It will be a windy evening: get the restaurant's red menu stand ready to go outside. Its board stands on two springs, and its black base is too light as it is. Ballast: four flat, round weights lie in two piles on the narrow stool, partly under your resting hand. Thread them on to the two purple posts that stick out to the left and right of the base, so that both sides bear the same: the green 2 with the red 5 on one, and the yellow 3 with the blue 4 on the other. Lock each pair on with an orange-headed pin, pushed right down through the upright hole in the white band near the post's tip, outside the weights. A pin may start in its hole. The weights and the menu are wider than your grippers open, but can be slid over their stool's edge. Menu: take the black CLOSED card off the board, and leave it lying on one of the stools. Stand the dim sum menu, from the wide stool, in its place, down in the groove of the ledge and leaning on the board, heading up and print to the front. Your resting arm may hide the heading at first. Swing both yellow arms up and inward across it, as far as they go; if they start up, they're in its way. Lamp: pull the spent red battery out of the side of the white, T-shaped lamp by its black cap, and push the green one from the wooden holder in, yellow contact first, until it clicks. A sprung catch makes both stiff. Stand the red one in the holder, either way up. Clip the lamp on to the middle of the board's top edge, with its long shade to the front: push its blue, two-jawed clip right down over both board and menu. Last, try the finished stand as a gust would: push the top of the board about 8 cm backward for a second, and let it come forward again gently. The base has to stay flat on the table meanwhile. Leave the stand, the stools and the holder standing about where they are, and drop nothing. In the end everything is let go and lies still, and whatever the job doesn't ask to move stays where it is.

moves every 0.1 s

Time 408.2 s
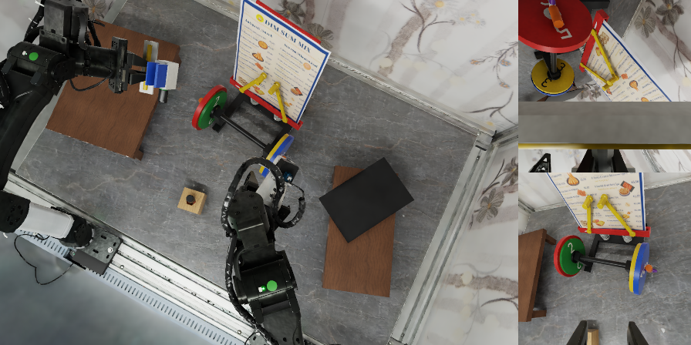C580 R498686281500567574589534469032 L449685338584553511520452585014

R530510476490495495500 L508487525527496507490
R530511476490495495500 L508486526527496507490
R529511477490495496500 L507485526527496507490
R529509478490494496500 L508483526528496506490
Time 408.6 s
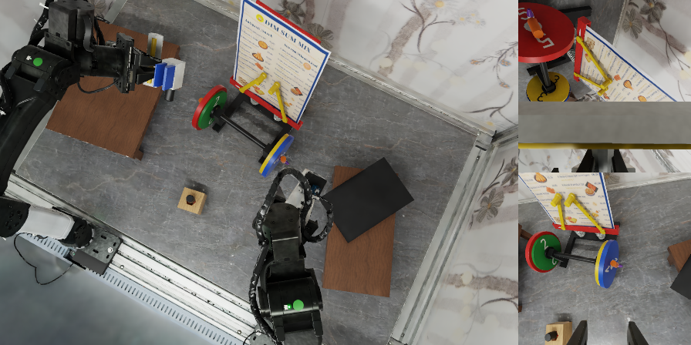C580 R511686274506572570590526465032 L452684339581555519524440576014

R529509478490494496500 L508481526529495506490
R529508479491494496500 L508479526529495505490
R528506479492494496500 L508478527530495505490
R528504480492494497500 L508478528530495505490
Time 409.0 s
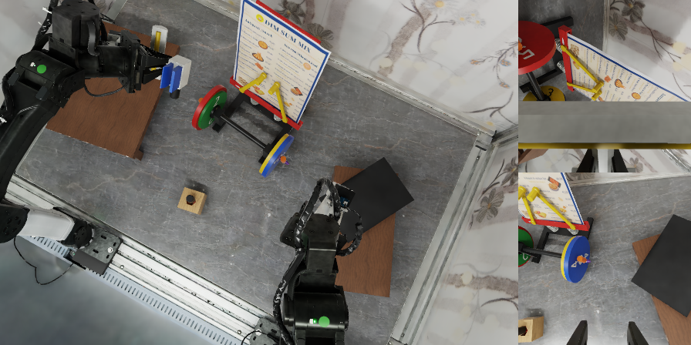C580 R525686266513576564591517462032 L455681340579555527528428564014

R528504481492494497500 L509478528529495505490
R529503482493495497500 L509477528529494504490
R529499484495495497500 L509474528530494503490
R529495485496496497500 L509471528531494503490
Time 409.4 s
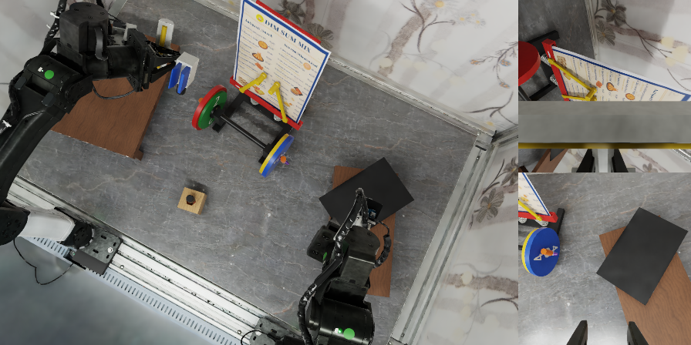C580 R540688257520581555591506458032 L459678342577553536533419549014

R517494492498495499500 L505474526526494502490
R517494493499496500500 L505475525526493501490
R522496492498497500500 L506474526526493501490
R531495489498499499500 L509471525529494501490
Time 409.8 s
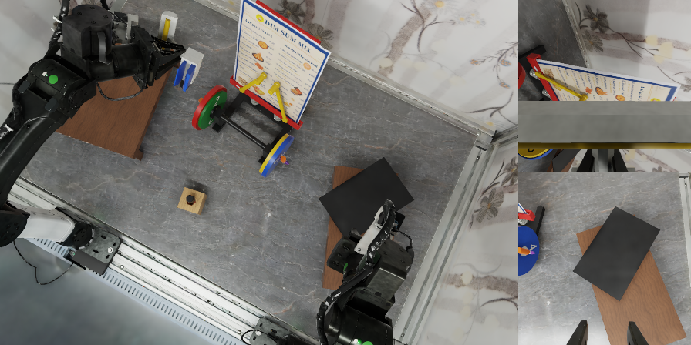C580 R550687252525582552590501456032 L462675343575550543536414536014

R520496495 L506476523524494501490
R516499498498496501500 L507474525527493501490
R518501498497496501500 L509471526531492502490
R514500501499497502500 L513467526535492502490
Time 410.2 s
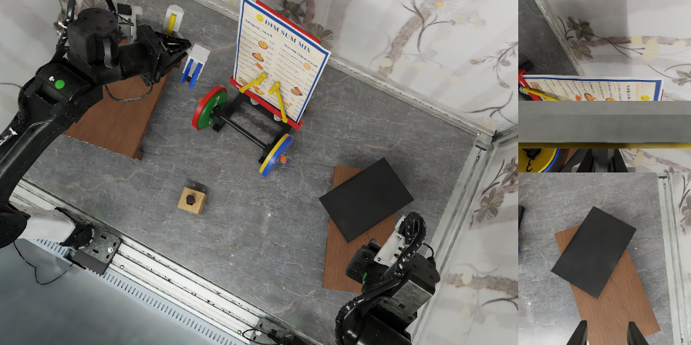C580 R558686247529583548588496453032 L466672345574544550540411520014

R506500505500496503500 L515465525537492503490
R497500509501495504500 L514464526538491502490
R496500510502495504500 L513464527539490502490
R496500511502496504500 L513465527538489502490
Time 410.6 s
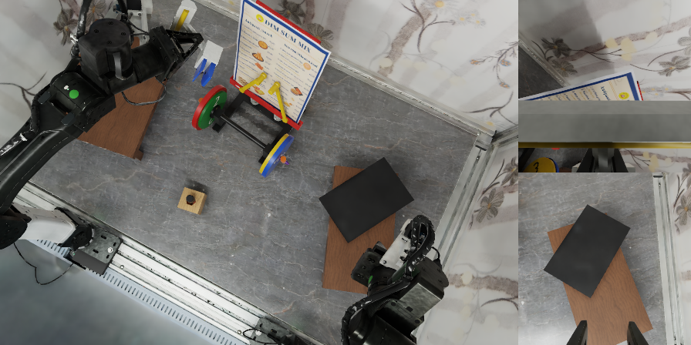C580 R559686246529583548589495454032 L472666345574533559544410495014

R496501511502496504500 L512465526538488502490
R497500509502497504500 L513465525538487502490
R498500506502498502500 L514469524537487502490
R498498503 L514473523535486502490
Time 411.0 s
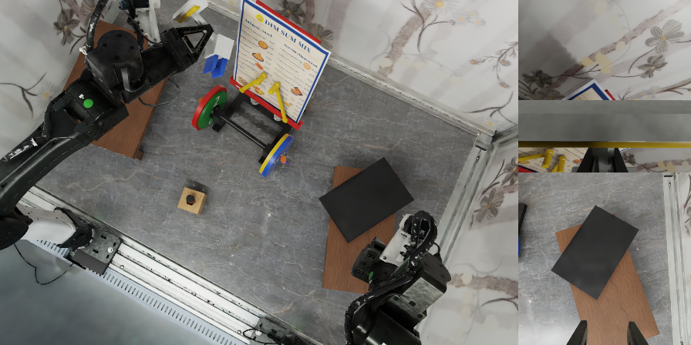C580 R558686248525583549590499457032 L478659346572518567548418470014

R500498502 L513474522535485502490
R501498501 L512473520534484501490
L511471517534483500490
L510470514534483500490
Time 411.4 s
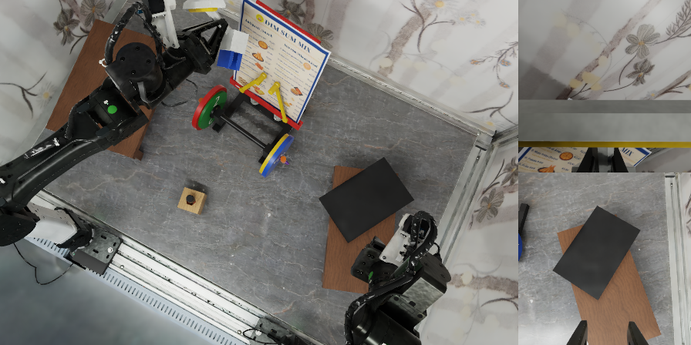C580 R558686248524583550590499457032 L484655347569503573555432452014

L509471512534482499490
L509472510533482499490
L508473508532482499490
L507474506532482498490
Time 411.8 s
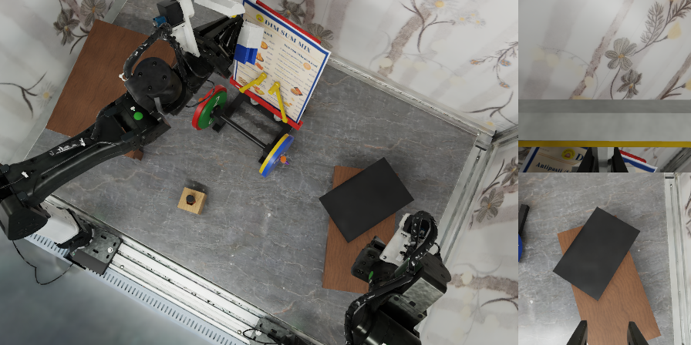C580 R558686249525583550590499457032 L491651347565489575561448440014

L506472504532482497490
L505470502532482496490
L504468500531483496490
L502465498531483494490
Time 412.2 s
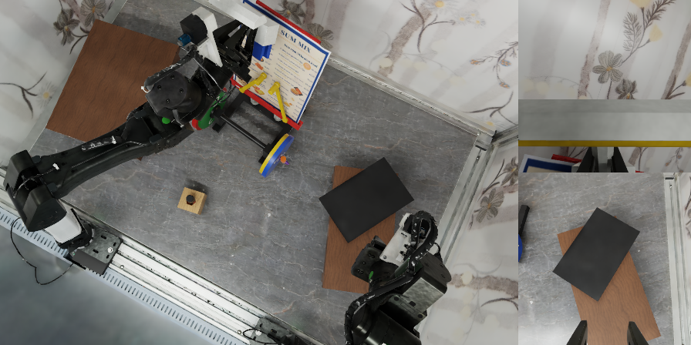C580 R558686249525583550590499457032 L498648346561471574569472433014

L500464496531484493490
L500468496531484493490
L501474495530485494490
L504481498526486495490
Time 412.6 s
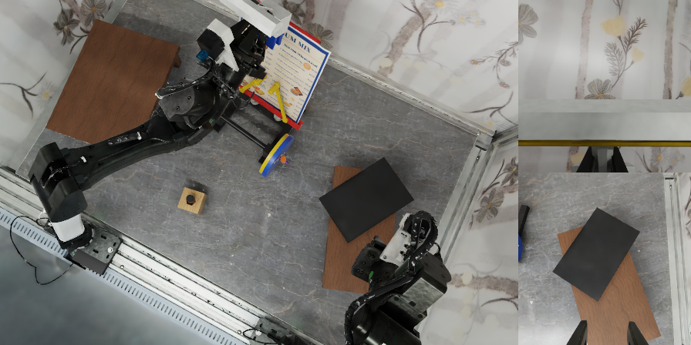C580 R558686249525583550590499457032 L503641345556452568574492433014

L507487500523488495490
L507493507517490494490
L505498513512492494490
L502503517508493494490
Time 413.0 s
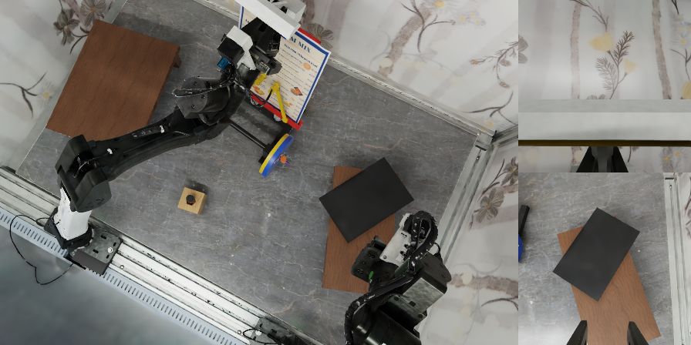C580 R558686249525583550590499457032 L508639346553442562577503436014

L500504516506494494490
L497505517504494494490
L495506518502494493490
L494507517501494493490
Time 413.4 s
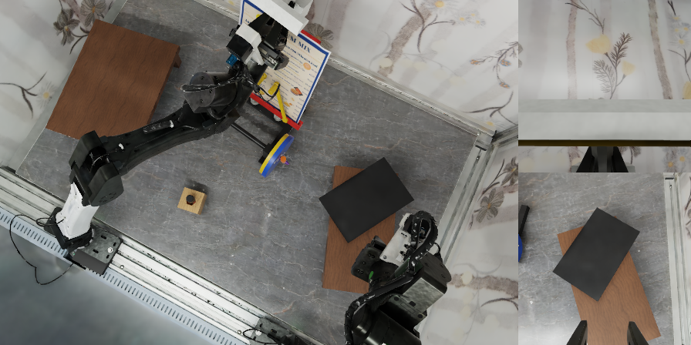C580 R558686249525583550590499457032 L512639348553439559577506437014

L495509517501495494490
L496511517500495495490
L497512518500495495490
L496512516499495495490
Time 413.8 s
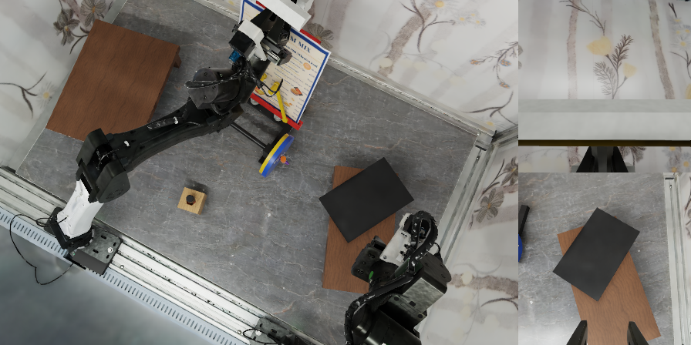C580 R558686249525583550590499457032 L513639350552437558577505437014

L495512514498495496490
L494513512498495496490
L493511512498495496490
L492511511499495495490
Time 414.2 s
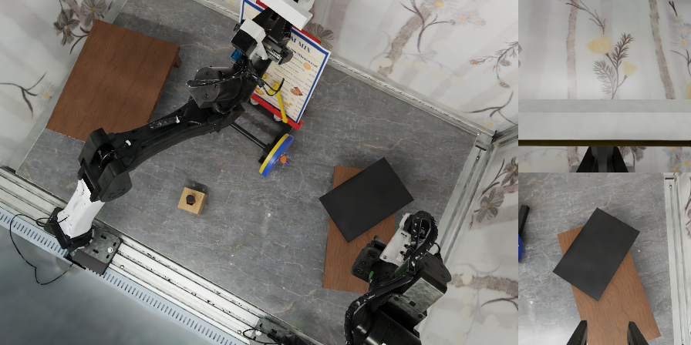C580 R558686249525583550590499457032 L513639351552438558577506437014

L492511511499495495490
L492509510499495495490
L492504508499496496490
L492497503500497496490
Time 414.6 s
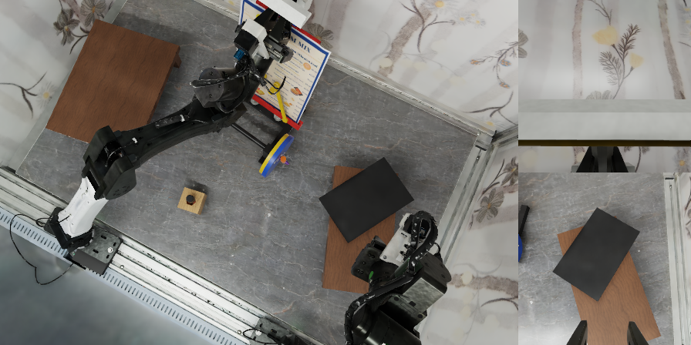C580 R558686249525583550590499457032 L513644354549438561580503440014

L493492499501498496490
L496493497501499497490
L499496497
L502500498
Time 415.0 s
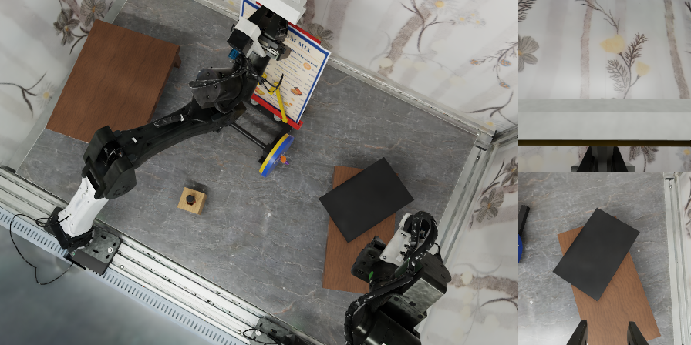C580 R558686249525583550590499457032 L511641354545435562581500441014

L503502499
L503502499
L503502499
L503502499
L502502500
L502502500
L502502501
L502502500
hold
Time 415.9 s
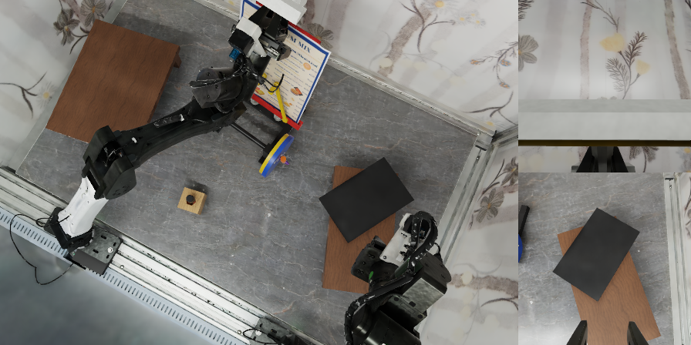C580 R558686249525583550590499457032 L511642354546436562581501441014

hold
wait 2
L501501497501501500490
L503503494502502500490
L504505492502503500490
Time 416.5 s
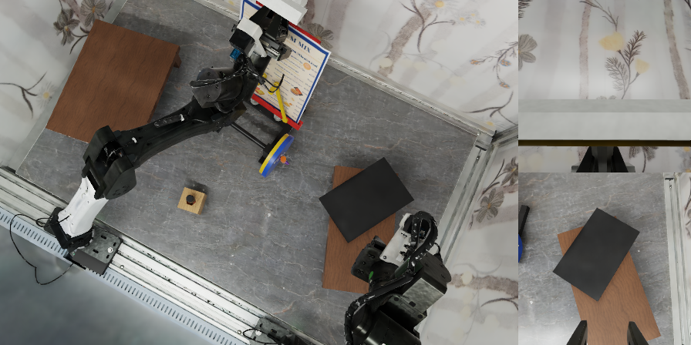C580 R558686249525583550590499457032 L511642354546436562581501441014

L504506491502503499490
L503504492502502499490
L502500493502502498490
L501500494
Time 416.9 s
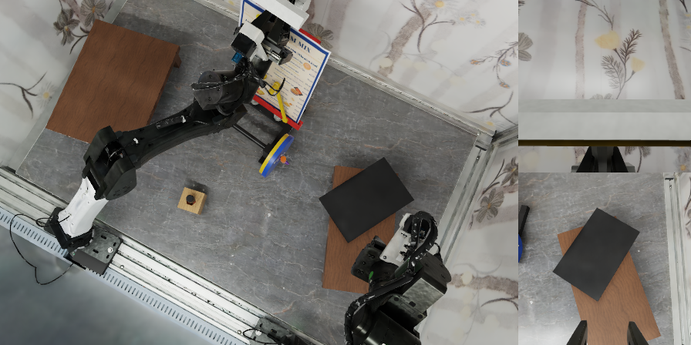C580 R558686249525583550590499457032 L512643353548436561580502440014

L500500496
L500500496
L500501496
L500503496
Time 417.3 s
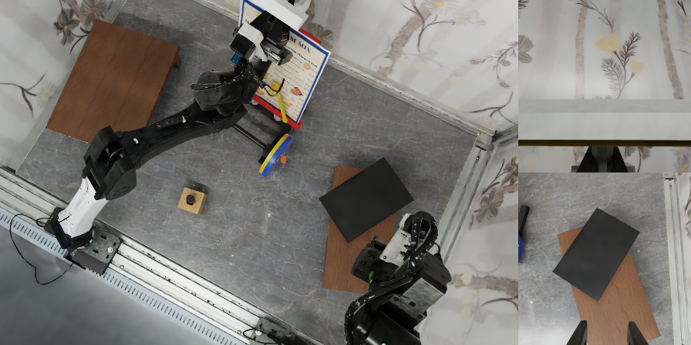C580 R558686249525583550590499457032 L512643353547435560580502440014

L500506497
L500508498
L499507499
L499505499
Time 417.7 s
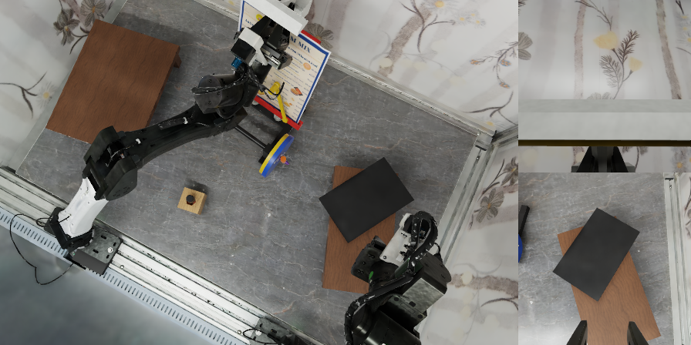C580 R558686249525583550590499457032 L512645352548435560579502439014

L499505499
L499503499
L500503499
hold
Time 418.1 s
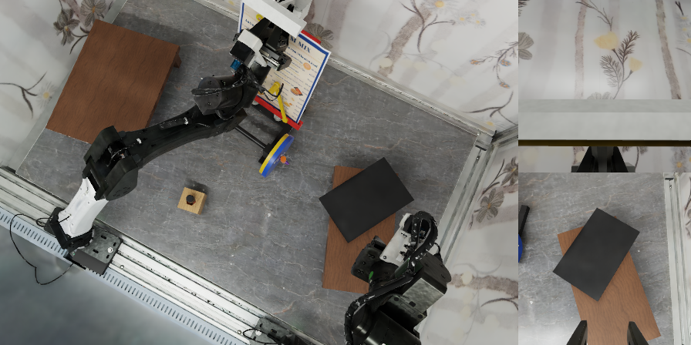C580 R558686249525583550590499457032 L512646351547435559579502439014

hold
L500502500
L500502501
L501502501
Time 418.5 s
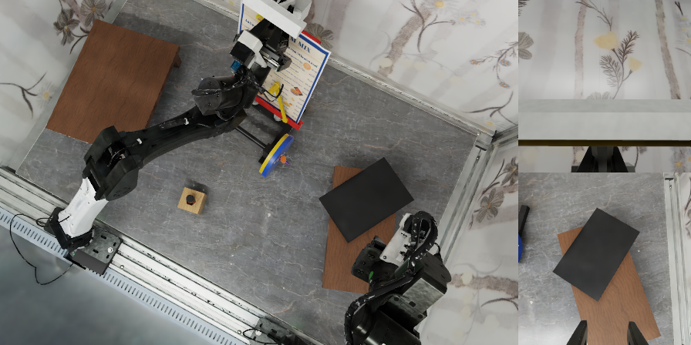C580 R558686249525583550590499457032 L512646351547435559579502439014

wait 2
L500504503
L499507505500500502490
L501511506
L503515505499500503490
L504517504498500503490
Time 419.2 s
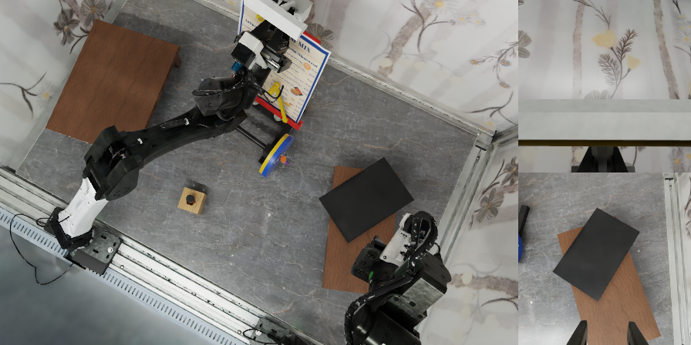C580 R558686249525583550590499457032 L512647351548435559579503438014

L506521505497500504490
L508524506496500505490
L509528508495500507490
L510531510494500507490
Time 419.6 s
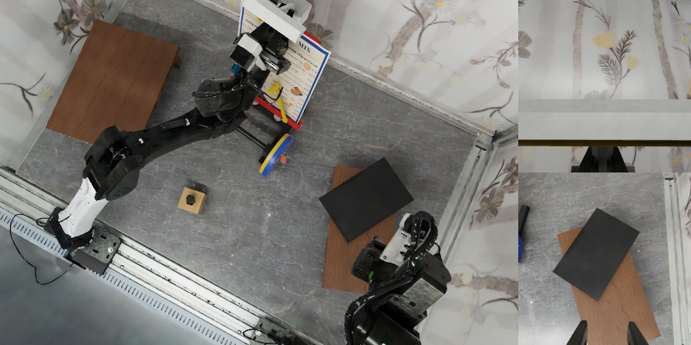C580 R558686249525583550590499457032 L512648351548434558579503438014

L511535511494499508490
L510534510494499508490
L510535510494499508490
L510535511494499508490
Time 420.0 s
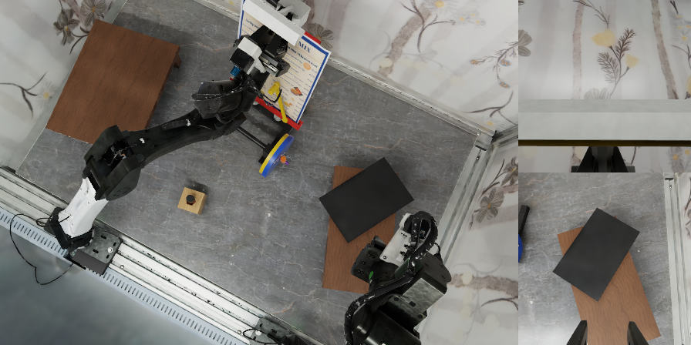C580 R558686249525583550590499457032 L512650350548434558579503438014

L510534511493499508490
L510532511493499507490
L510532511493499508490
L510530512493499508490
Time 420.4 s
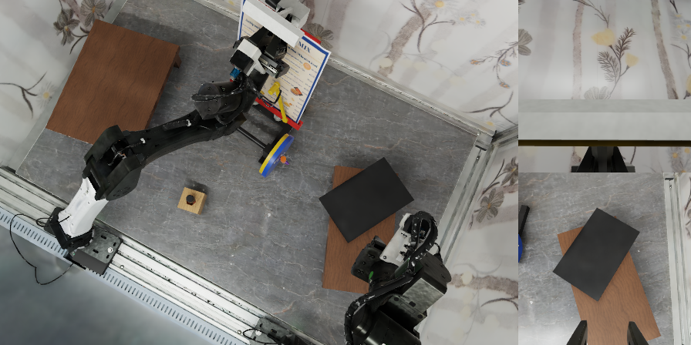C580 R558686249525583550590499457032 L512651350548434558579504438014

L510530512493499508490
L508524510495499506490
L505518509496499504490
L503513506497499503490
L500508504498500501490
L499505503499500500490
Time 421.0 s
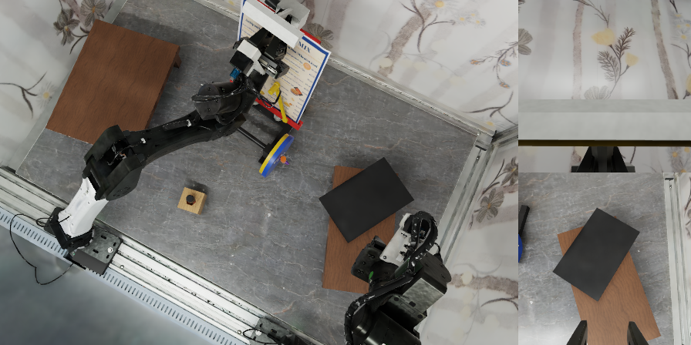C580 R558686249525583550590499457032 L511651350548434558579504438014

L498502502
L499502502
L499502501
L499501502
L499501502
L499501502
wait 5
L497498500500500498515
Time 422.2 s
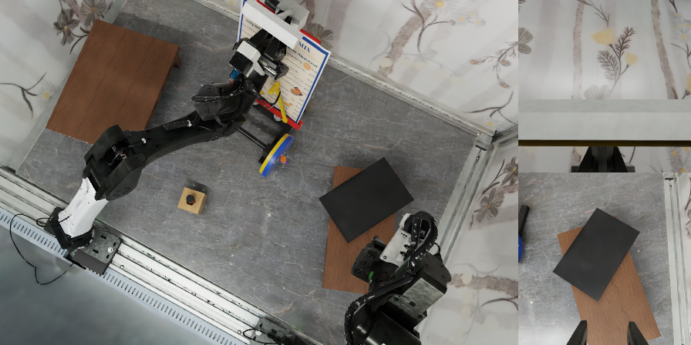C580 R558686249525583550590499457032 L511652350548434558578503438014

L495495499501499497515
L492500495501499497513
L488503490502499497500
L484504486502499497500
